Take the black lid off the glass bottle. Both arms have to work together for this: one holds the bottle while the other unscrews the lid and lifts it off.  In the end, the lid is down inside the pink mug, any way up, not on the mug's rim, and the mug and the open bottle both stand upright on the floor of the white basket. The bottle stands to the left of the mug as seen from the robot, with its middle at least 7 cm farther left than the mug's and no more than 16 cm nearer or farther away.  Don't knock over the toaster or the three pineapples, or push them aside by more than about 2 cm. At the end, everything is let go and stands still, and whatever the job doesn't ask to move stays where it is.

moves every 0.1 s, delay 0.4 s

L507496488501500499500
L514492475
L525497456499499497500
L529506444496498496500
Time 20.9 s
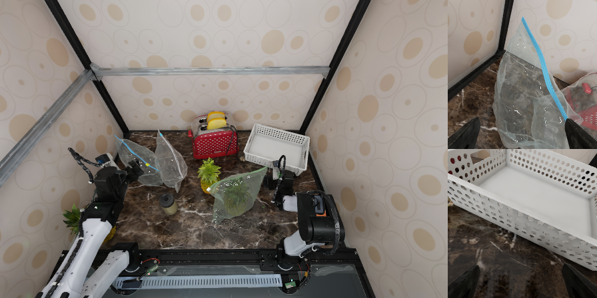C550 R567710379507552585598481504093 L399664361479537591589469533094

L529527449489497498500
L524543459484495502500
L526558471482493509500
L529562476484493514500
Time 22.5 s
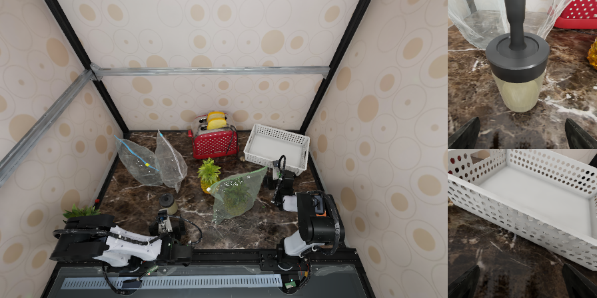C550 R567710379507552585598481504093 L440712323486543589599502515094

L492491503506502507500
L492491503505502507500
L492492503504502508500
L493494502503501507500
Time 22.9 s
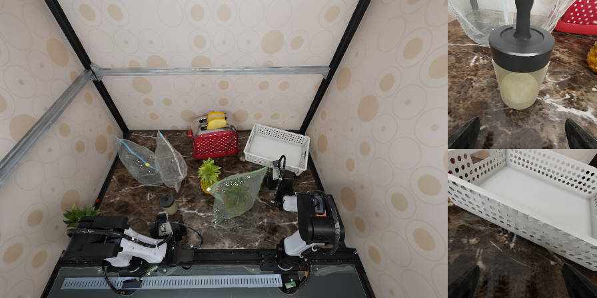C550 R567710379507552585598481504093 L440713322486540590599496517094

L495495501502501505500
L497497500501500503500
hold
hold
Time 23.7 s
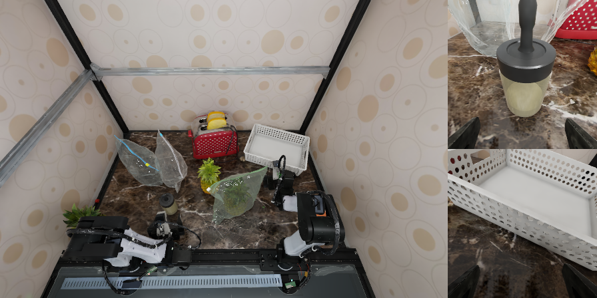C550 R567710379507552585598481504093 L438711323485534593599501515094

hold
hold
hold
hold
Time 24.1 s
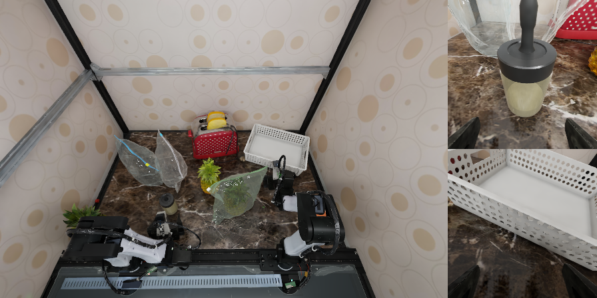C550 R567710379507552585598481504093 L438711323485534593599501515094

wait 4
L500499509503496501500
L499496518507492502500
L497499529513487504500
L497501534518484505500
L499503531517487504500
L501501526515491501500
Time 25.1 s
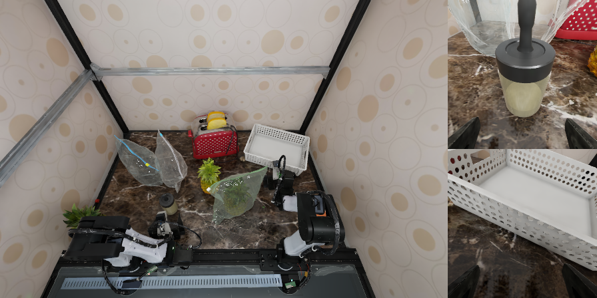C550 R567710379507552585598481504093 L439711323485534593599500516094

L501496517511497498500
L502495511508500499500
L502495506505501501500
L500495503503501501500
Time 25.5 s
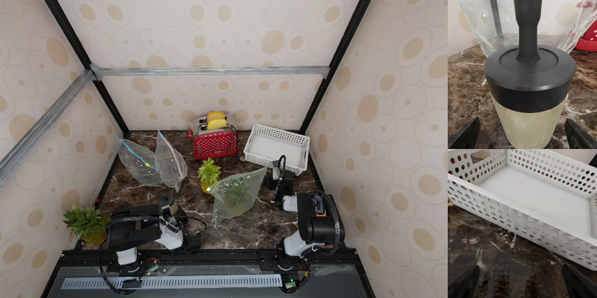C550 R567710379507552585598481504093 L436714334464521591593505536094

L499495502
L497496501
L497495501
L497495500
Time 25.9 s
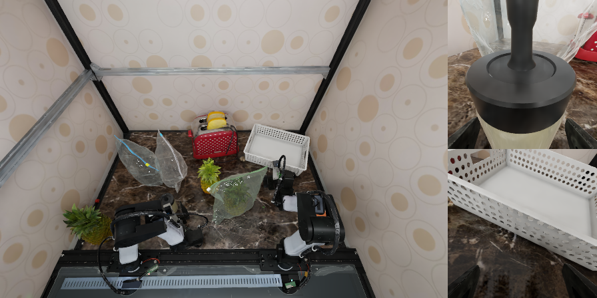C550 R567710379507552585598481504093 L437714337463516591593500538094

R509499490 L499496500501500500460
R518499479499501501500 L499498500501500500460
R518496463493504504491 L498500500500500501476
R511490455488505507491 L499500500500500501486
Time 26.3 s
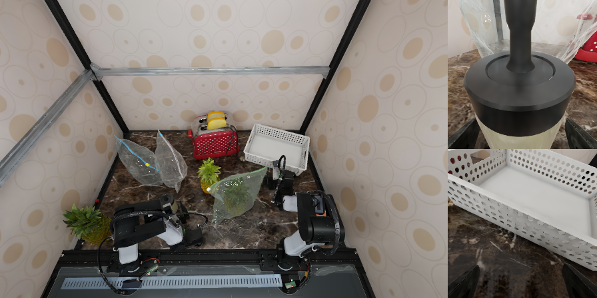C550 R567710379507552585598481504093 L437714338463515592593501537094

R498489449484506509487 L500500500500500500486
R492498442478508512492 L500500500500500500486
R487505435473511514488 L501489499
R484503432472513515491 L502478499500501500490
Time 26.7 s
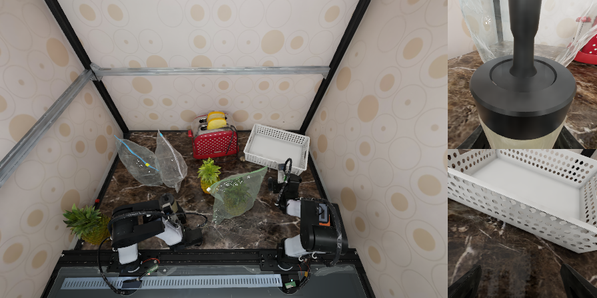C550 R573709373510554583598483500087 L437713338463514592593501537065

R475495429472514515487 L516473485496513502490
R471490425472514515491 L530474472492525505490
R464485423472514516488 L542487457488538511490
R462481422472514516492 L546500451486542515490
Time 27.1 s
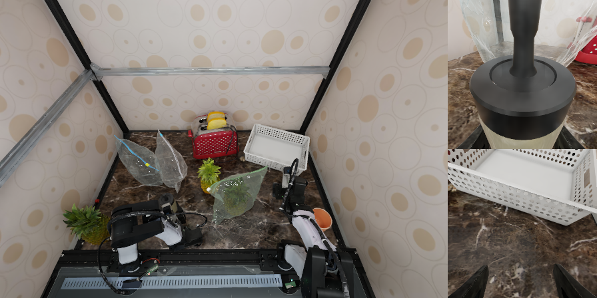C550 R571702358509565576600492495071 L436712338463514592593501537065

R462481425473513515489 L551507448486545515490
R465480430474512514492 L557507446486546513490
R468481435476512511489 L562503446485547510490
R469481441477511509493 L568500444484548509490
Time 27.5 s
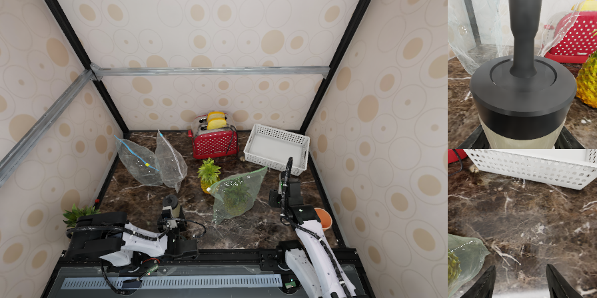C550 R557694340501579561599506491055 L446703328490518598600502509065

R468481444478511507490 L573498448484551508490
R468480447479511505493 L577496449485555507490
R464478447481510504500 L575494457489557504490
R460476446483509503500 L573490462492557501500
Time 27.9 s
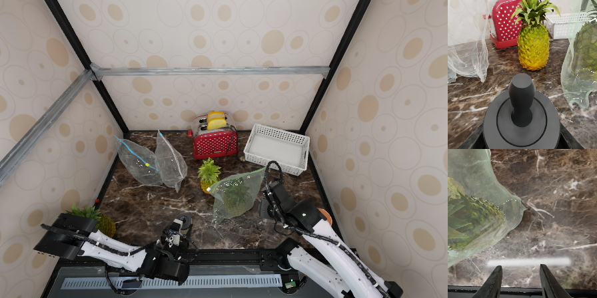C550 R539684321485590542597520490041 L461702313533531589592510463065

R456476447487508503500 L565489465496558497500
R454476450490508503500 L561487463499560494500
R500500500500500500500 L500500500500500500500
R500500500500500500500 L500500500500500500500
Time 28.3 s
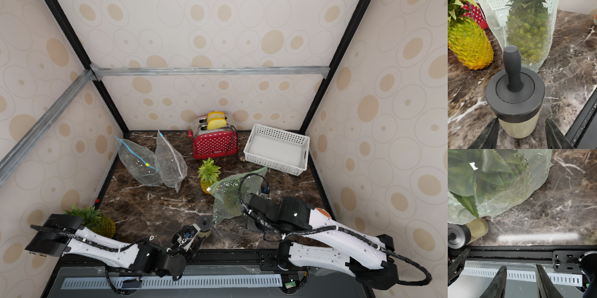C550 R523677304479595523596524489033 L477703304561546564568511427051

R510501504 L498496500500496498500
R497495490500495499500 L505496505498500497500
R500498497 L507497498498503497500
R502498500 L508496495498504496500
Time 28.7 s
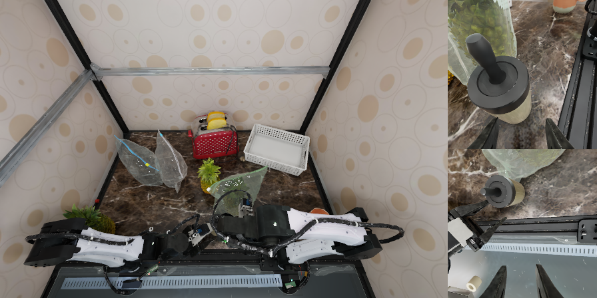C550 R510673293477596515596525486033 L485705303573553543544512411051

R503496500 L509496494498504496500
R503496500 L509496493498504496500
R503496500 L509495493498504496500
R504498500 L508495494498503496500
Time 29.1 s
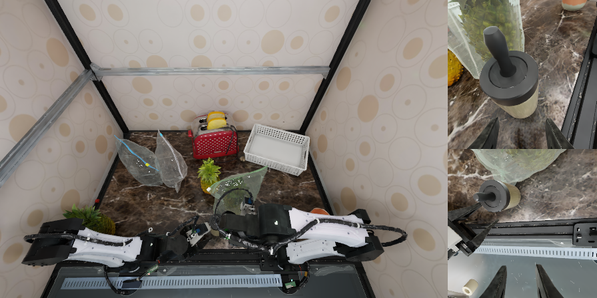C550 R511673292478596515596524489033 L483705305570553548549513414051

R504499500 L506495496499502497500
R503500500 L504497498
L502498499
hold
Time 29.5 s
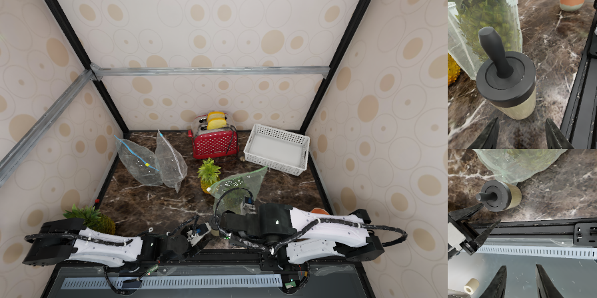C550 R511672292477596515596525489033 L484705305572553546547512413051

hold
hold
hold
hold
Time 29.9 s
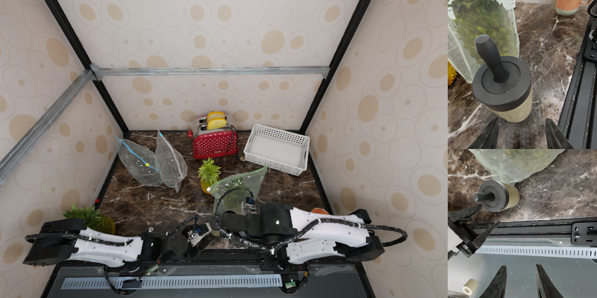C550 R512673292478596515596524488033 L485704304573552545546510412051

L501501501501494497510
L502503502503488494510
L503506505505477489523
L502506510507467484518
L500503515509460480524
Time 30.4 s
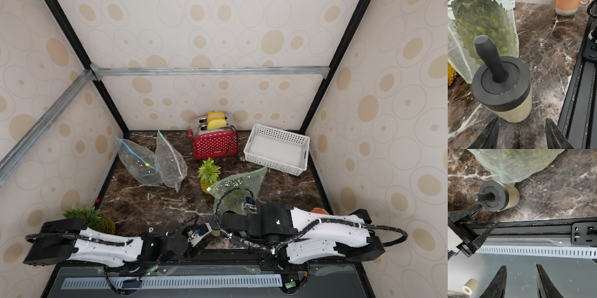C550 R512672292478596515596524488033 L485704304573552544546510412051

L501494519510456474516
L502485519510459472508
L498485517508464475500
L492487515506474483500
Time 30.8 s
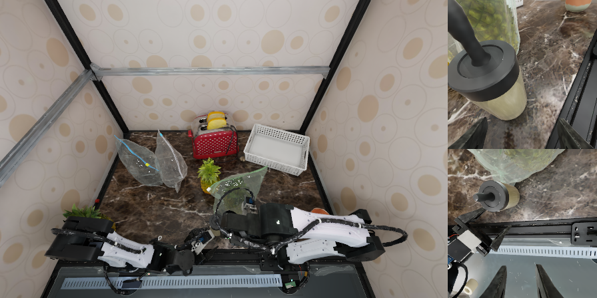C550 R512672292478596515596524488033 L487712301567548557558514420081

L488491512505483490500
L486496510504490497500
L488500507504493500500
L489501506503495502500
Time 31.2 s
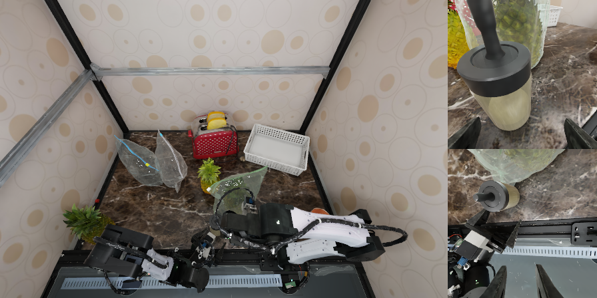C550 R512672292478596515596524488033 L492712303552531580583504444092

L490502505503496503500
L492502504503497503500
L494502502502498503500
L496502501
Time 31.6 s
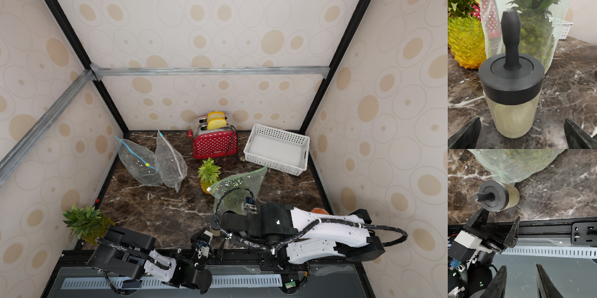C550 R512672292478596515596524488033 L491710305547526584588498452092

L498502501
hold
hold
hold
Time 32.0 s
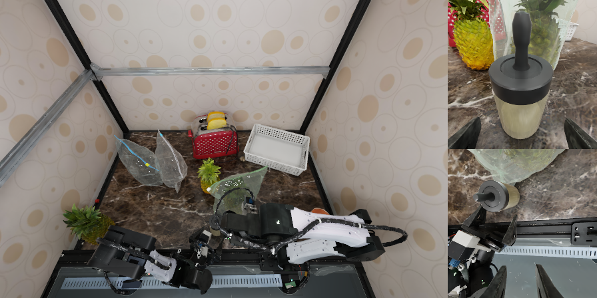C550 R512672292478596515596524488033 L489710306544524586589500455092

L502501504502499499500
L504502508503498499500
L507504515505496497500
L510502521507494495500
L511498520507494494500
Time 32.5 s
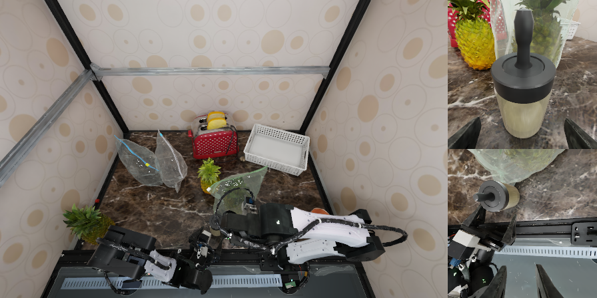C550 R512672292478596515596524488033 L489710306543524587589501455092

L512493516506495493500
L515487511504497491500
L513488510502498492500
L509491507501499494500
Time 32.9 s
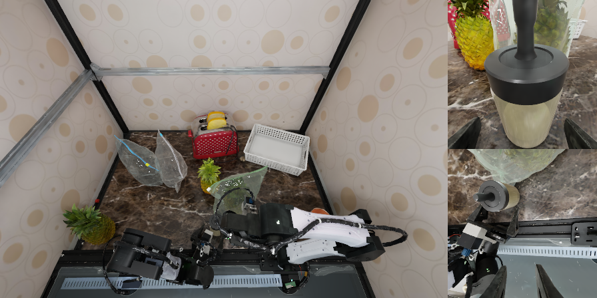C550 R512672292478596515596524488033 L489715310539521590591506459092

L507493504500500496500
L506495502500501497500
L505496501
L505496501
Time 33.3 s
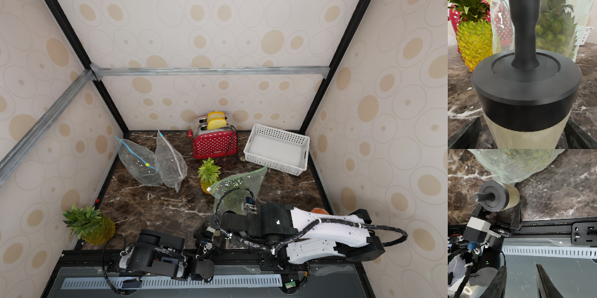C550 R512672292478596515596524488033 L491714314537515592593504462092

L505497502
L504498501500501499460
L504499501500501499460
L503500499499501500475
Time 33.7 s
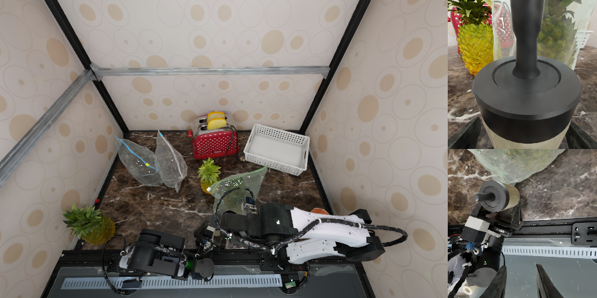C550 R512672292478596515596524488033 L492713314537514592593503463092

L503501499499501500484
L502501499499501500484
L501501499499501500484
L500491494
